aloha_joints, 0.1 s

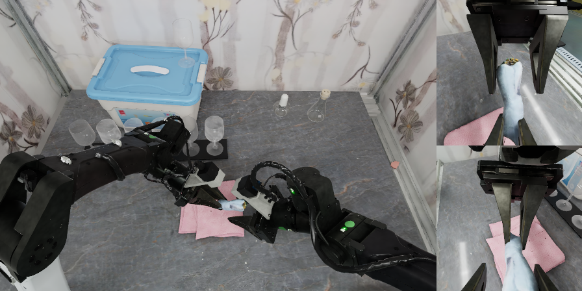R joints 37 69 32 2 -27 -18, 227 -39 140, 31 80 -51, 93 -36 0, 51. L joints -29 110 72 -43 65 79, 250 3 126, -36 -83 -42, -92 39 2, 16. Camera -6 -2 712, 58 2 -81, 2 -100 -1
[-0.499, 1.913, 1.254, -0.757, 1.140, 1.385, 0.18, 0.646, 1.206, 0.558, 0.041, -0.472, -0.308, 0.55]

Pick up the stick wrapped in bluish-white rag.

[-0.501, 1.914, 1.253, -0.757, 1.136, 1.386, 0.00, 0.644, 1.216, 0.553, 0.068, -0.438, -0.281, 0.09]
